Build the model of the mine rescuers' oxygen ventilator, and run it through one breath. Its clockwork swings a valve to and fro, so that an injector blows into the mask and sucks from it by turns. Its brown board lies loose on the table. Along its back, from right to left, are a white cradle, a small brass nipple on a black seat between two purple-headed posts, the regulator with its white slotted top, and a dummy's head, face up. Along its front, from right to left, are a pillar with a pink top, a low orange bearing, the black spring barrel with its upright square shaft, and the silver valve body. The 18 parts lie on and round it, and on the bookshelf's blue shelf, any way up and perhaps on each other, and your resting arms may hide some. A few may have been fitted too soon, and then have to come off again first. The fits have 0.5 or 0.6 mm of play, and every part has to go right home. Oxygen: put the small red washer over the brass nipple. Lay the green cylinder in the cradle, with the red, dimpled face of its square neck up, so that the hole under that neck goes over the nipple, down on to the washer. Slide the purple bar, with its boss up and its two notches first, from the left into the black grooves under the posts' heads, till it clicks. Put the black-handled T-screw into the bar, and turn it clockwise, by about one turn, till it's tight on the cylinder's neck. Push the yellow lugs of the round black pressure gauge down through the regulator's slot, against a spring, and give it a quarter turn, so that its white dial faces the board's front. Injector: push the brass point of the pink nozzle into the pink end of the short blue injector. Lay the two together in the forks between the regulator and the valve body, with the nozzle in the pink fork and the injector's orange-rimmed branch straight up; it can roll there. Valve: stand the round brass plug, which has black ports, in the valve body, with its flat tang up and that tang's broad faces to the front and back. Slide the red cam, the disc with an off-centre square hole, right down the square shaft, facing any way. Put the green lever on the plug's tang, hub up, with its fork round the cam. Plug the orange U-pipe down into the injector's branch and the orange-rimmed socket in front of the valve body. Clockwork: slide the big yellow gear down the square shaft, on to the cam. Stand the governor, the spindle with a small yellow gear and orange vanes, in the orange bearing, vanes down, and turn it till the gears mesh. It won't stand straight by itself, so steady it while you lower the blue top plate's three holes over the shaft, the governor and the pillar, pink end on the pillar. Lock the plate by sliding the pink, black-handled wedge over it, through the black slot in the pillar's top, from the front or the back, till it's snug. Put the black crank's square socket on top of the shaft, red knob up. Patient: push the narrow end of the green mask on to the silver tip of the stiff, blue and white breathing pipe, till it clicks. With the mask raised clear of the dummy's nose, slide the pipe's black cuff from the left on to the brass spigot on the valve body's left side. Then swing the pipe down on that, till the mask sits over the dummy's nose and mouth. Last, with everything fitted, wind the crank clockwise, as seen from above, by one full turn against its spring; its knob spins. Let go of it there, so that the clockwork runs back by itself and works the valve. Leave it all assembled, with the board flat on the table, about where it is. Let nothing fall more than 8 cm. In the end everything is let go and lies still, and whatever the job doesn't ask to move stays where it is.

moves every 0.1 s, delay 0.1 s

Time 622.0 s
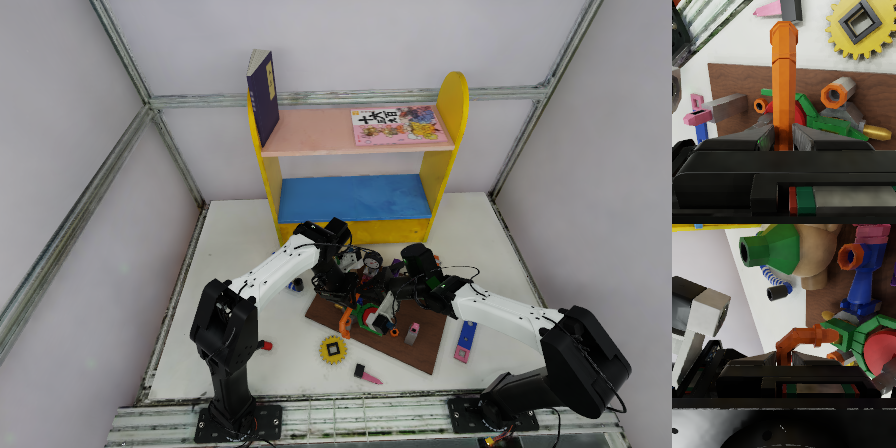C550 R510687341415550516545586474026 L506688332545585474424552538013

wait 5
R505498499
R511495498
R522489496
R532485491
